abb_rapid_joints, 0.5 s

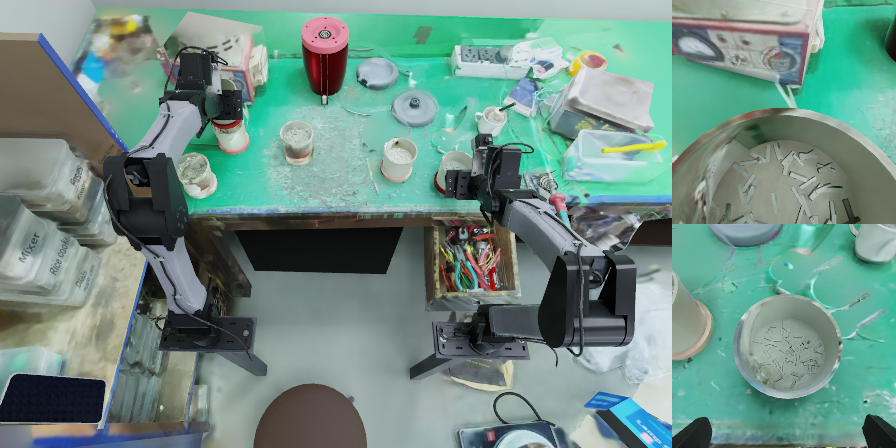R joints 2 76 42 -11 1 0, 366 -292 120, 71 3 -70, 4 -100 0, 92. L joints 1 108 91 -26 0 -1, 531 322 180, 72 2 -70, 3 -100 -1, 83. Camera -166 27 892, 46 0 -89, 2 -100 1
T_ROB_R: MoveAbsJ [2.2,75.6,42.4,-10.5,0.8,-0.3], vmax, fine, tool0;
T_ROB_R: g_MoveTo 91.6;
T_ROB_L: MoveAbsJ [0.9,108.4,90.5,-25.7,-0.3,-0.8], vmax, fine, tool0;
T_ROB_L: g_MoveTo 82.8;

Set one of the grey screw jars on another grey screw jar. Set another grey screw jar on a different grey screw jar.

T_ROB_R: MoveAbsJ [2.0,91.2,44.5,2.2,0.7,-0.6], vmax, fine, tool0;
T_ROB_R: g_MoveTo 92.0;
T_ROB_L: MoveAbsJ [2.2,113.5,92.4,-23.4,0.8,0.1], vmax, fine, tool0;
T_ROB_L: g_MoveTo 80.5;
